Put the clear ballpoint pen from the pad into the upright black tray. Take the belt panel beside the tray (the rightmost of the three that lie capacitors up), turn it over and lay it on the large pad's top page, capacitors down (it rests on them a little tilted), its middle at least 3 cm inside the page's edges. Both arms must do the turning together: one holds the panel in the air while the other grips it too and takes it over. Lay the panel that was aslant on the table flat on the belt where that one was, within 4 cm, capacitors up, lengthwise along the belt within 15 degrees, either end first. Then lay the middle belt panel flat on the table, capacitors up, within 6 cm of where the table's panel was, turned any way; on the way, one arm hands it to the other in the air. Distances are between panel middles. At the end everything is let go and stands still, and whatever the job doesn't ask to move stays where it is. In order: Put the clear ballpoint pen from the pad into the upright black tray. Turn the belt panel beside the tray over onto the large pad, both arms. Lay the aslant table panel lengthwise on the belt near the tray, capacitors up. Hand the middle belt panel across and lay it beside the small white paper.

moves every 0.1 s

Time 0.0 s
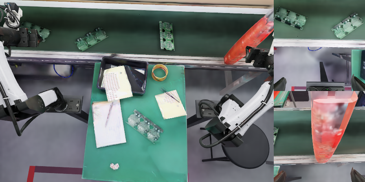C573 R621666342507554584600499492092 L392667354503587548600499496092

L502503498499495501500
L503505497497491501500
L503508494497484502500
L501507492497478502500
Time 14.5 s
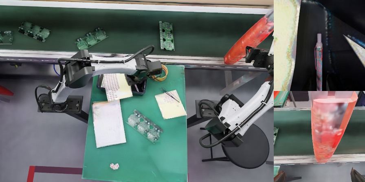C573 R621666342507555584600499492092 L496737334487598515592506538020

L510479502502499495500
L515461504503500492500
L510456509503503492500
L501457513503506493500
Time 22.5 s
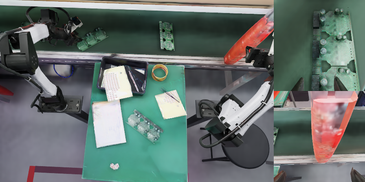C573 R621666342507555584600499492092 L422731397554577534554499416041

L500507495497499500500
L500504497
hold
hold
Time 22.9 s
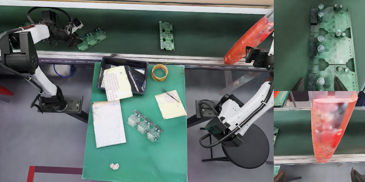C573 R621666342507555584600499492092 L422733396554578533555497417041

hold
L500500500500500500492
L500500500500500500492
L500500500500500500485
L500500500500500500485
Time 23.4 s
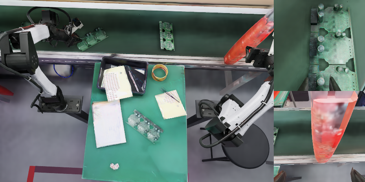C573 R621666342507555584600499492092 L422733396554578533555497417024

L500500500500500500485
L500500500500500500487
L500500500500500500490
L500500500500500500492
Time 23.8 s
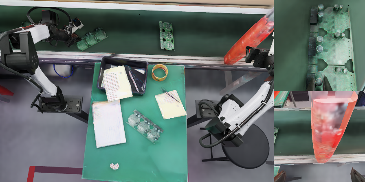C573 R621666342507555584600499492092 L422733396554578533555497417011

L500500500500500500495
L500500500500500500495
R495498499500497500500 L499486505503500501491
R491496497500494499500 L499472511506500501491
R490495497501493499500 L499467513507500501491
